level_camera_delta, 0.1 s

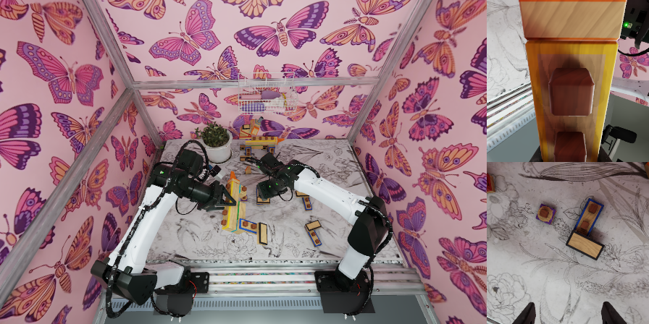R 83 741 419, -22 94 25, 91 10 40, 52. L -53 605 301, 78 62 -5, 62 -78 -4, 31. Camera 908, -1 79 62, 100 2 0

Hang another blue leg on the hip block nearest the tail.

R498538545493531492501 L500499499500500500469
